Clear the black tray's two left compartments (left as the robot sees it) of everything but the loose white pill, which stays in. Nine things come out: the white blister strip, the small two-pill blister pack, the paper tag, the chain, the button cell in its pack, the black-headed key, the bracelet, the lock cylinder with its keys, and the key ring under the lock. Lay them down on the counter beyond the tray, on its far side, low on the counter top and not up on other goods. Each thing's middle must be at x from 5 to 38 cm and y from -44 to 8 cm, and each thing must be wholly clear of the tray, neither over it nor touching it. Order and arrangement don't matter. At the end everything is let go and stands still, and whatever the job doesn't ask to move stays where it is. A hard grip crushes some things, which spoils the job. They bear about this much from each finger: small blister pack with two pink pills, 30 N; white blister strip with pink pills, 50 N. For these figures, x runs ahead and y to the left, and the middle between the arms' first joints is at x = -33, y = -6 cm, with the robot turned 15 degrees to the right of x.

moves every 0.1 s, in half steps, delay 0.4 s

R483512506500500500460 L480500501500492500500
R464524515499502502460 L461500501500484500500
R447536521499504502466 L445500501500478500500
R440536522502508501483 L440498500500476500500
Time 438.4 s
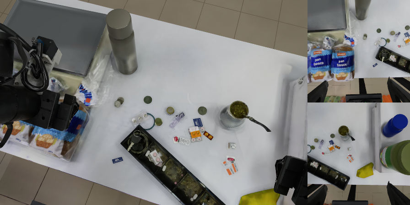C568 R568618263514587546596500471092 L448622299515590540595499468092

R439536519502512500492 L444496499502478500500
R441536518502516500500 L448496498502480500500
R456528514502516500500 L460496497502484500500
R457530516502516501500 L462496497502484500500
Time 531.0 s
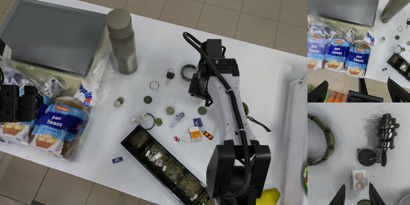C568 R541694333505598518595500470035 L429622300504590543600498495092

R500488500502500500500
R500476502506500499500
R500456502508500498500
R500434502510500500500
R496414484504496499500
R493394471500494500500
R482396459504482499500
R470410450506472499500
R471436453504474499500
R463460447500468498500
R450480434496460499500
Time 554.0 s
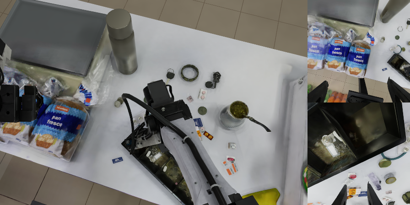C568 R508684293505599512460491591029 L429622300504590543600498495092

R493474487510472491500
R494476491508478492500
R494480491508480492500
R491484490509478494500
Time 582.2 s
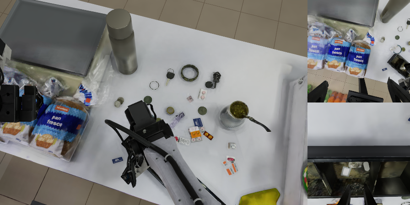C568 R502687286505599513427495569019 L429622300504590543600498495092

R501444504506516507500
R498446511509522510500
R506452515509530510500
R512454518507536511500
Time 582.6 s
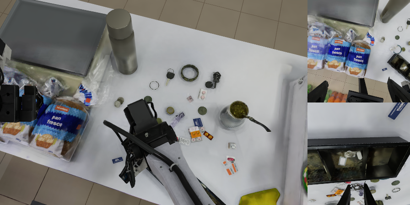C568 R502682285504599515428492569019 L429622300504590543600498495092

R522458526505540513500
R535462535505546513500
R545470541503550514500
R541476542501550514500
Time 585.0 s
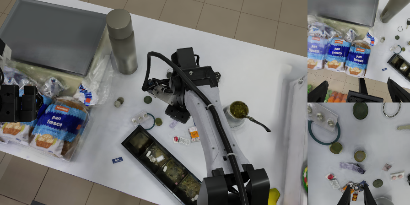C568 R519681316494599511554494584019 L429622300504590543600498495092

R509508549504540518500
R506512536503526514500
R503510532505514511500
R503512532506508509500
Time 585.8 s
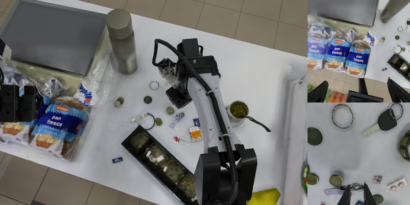C568 R520691327491599512579500561019 L429622300504590543600498495092

R505500523506504507500
R506498525508504506500
R506496525508504508500
R505492523508502506500
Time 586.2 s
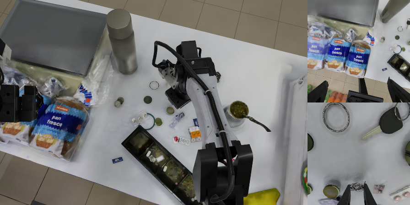C568 R520694328490599511579501561019 L429622300504590543600498495092

R507492519506502507500
R506492517506502507500
R506492517506502507500
R506492517504502507500
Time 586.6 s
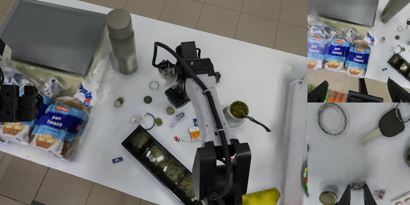C568 R520695329490599512580500560019 L429622300504590543600498495092

R508492515504502507500
R507492513504502507500
R509492510504502507500
R507492511504502507500
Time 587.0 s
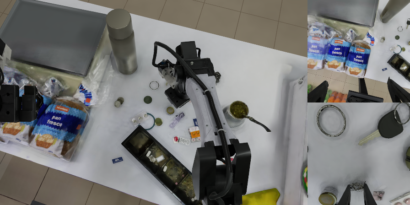C568 R520695330490599513580500560019 L429622300504590543600498495092

R507492511503502505500
R509492510503502505500
R509492510503502505500
R509492510503502505500
R507492511504502507500
R509492510503502505500
R506492509503502505500
R504492509503502505500
R504494509503502505500
R504494509503502505500
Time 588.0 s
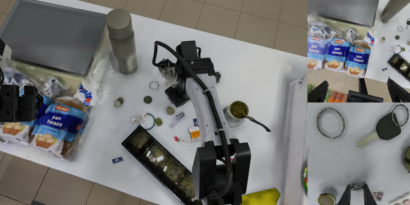C568 R520695330490599513580500560019 L429622300504590543600498495092

R504494509503502505500
R504492507503502505500
R504494507
R503494505
R503494503
R503494503
R503494503
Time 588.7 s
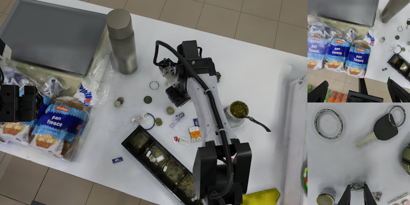C568 R520695331489598514580500560019 L429622300504590543600498495092

R503494503501500504514
R503494503501500504509
R503494503
R503494503
R503494503
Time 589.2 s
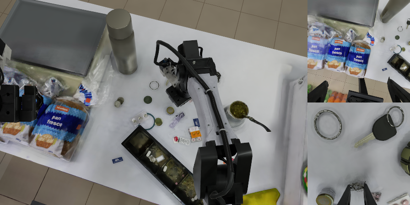C568 R520695331489598514580501560023 L429622300504590543600498495092

R503494503
R503494503
R503494503
R501494504
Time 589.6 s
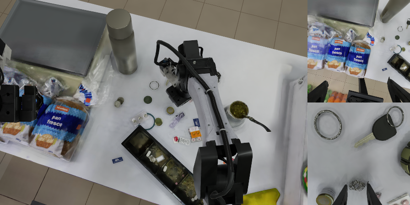C568 R520695331488598514580501560028 L429622300504590543600498495092

R499480506504500501500
R498468509506500501500
R497448507508500500500
R497428507510500500500
R498416490506496499500
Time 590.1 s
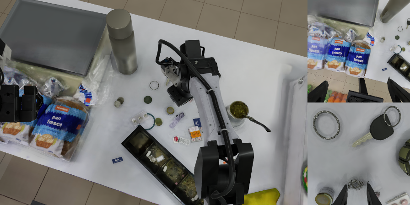C568 R521694331487598515581502559028 L429622300504590543600498495092

R497400480503492497500
R491406471504480493500
R485414471510468491500
R477430462511458487500
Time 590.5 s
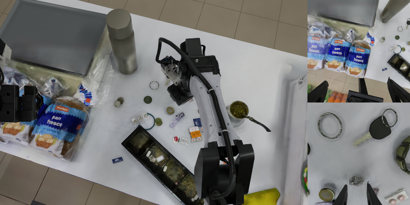C568 R521691329487599511580504559028 L429622300504590543600498495092

R475450446506450482500
R469468446506446480500
R471474445506442480500
R475474446505442478500
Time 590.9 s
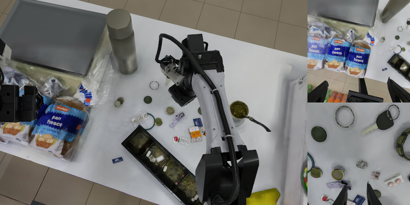C568 R521683325488599509575503566028 L429622300504590543600498495092

R477472448507444478500
R478472450510444479500
R477472448510442479500
R479474445510442479500
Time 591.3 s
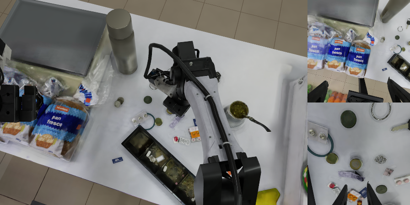C568 R516683314492600504554501584028 L429622300504590543600498495092

R481474445510442479500
R481476445511444479500
R481476447511444479500
R481478445513444478500
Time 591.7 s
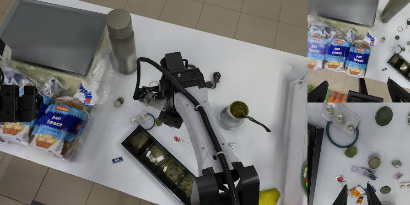C568 R512683306498600504530497595028 L429622300504590543600498495092

R481480447513444478500
R483480444513444478500
R483480446513444478500
R491480461510458483500
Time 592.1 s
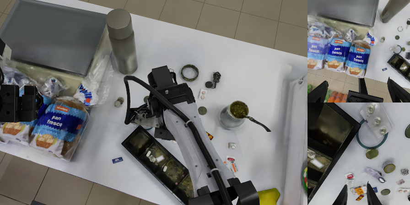C568 R509683299502600507507493600028 L429622300504590543600498495092

R494482466510462483500
R495486468511466485500
R494486464511464485500
R494482473509472488500
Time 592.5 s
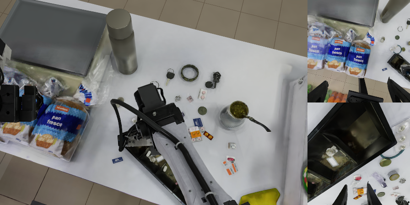C568 R505682291506599511481490598028 L429622300504590543600498495092

R497486478507476488500
R498490482507480488500
R497494480506480488500
R495494481507480488500
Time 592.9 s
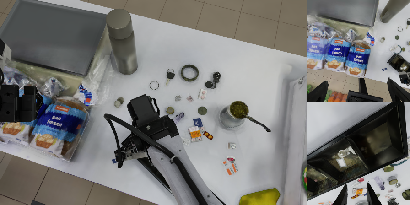C568 R504683287508599515466489593028 L429622300504590543600498495092

R495492481508478490500
R495492481508480490500
R499488486506484490500
R500484492506488492500
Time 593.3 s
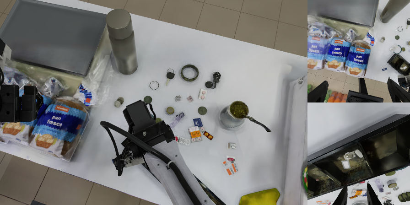C568 R503684285510598515460490591028 L429622300504590543600498495092

R503484493507492494500
R503484493507492494500
R503484493507494494500
R503484493507494494500
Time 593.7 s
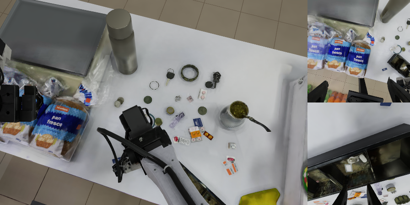C568 R502685284511598516455491589028 L429622300504590543600498495092

R503484493507494494500
R503484493507494494500
R503484493507494494500
R501486496505494497500
R501492498
hold
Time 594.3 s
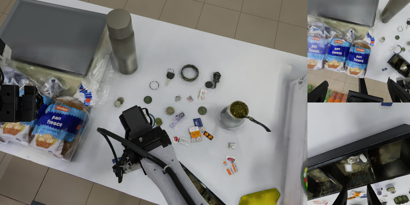C568 R502685283511598516454491588028 L429622300504590543600498495092

hold
hold
hold
hold
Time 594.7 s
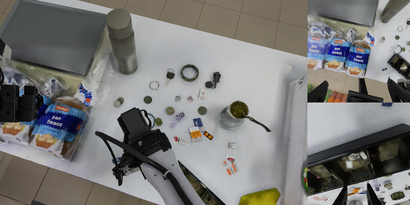C568 R503683283512597519452489587028 L429622300504590543600498495092

hold
hold
hold
hold
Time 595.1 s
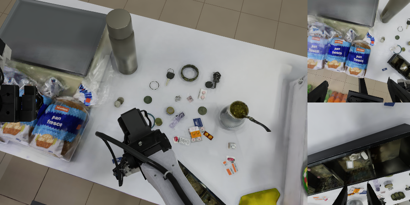C568 R503683283512597519451490587028 L429622300504590543600498495092

hold
R502514500497500497494
R503528497493500496494
R506546492488500493500
R509560488483500490500
R509560486481500490500
R509556486484502492500
R509548486484502492500
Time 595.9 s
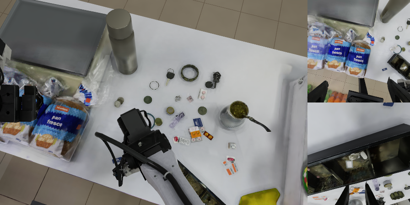C568 R503684283513597518451490587023 L429622300504590543600498495092

R509548486484502492500
R509546488486500493500
R507540488488500493500
R507538488488502494500
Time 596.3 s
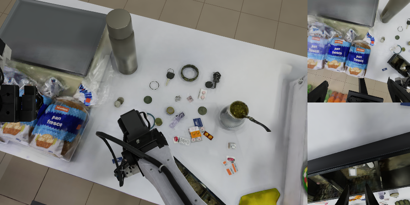C568 R503690282516598513451497587023 L429622300504590543600498495092

R507540488486502493500
R507542486486502493500
R506534490488502494500
R506526492491502496500
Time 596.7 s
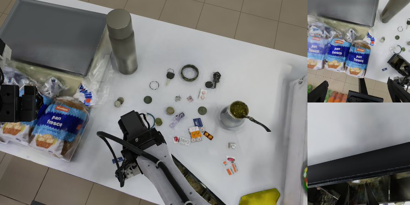C568 R504693281518598510451500587023 L429622300504590543600498495092

R504522493493502496500
R504522493493502496500
R504522493493502496500
R504522493493502497500
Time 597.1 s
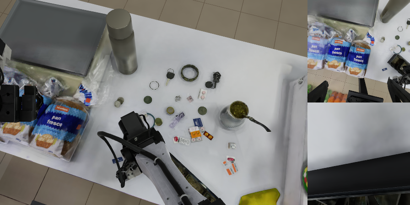C568 R504695280519598508451503587022 L429622300504590543600498495092

R504522493493502497500
R504522493493502497500
R504522493493502497500
R504520493493502497500
R504522493493502497500
R504522493493502497500
R504520493493502497500
R504520493493502497500
R504522493493502497500
R504522493493502497500
R504520493493502497500
R504522493493502497500
R504522493493502497500
R504520493493502497500
R504522493493502497500
R504522493493502497500
R504520493493502497500
R504520493493502497500
R504520493493502497500
R504522493493502497495
R504522493493502497495
R504520493493502497492
R506520490491502496492
R506520490491502496494
R504520493493502497500
R504520493493502497500
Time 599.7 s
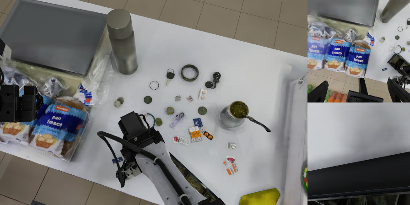C568 R504695280519598508451502587015 L429622300504590543600498495092

R504520491493502497500
R504520491491502498506
R506520490491502498500
R504520493493502497500
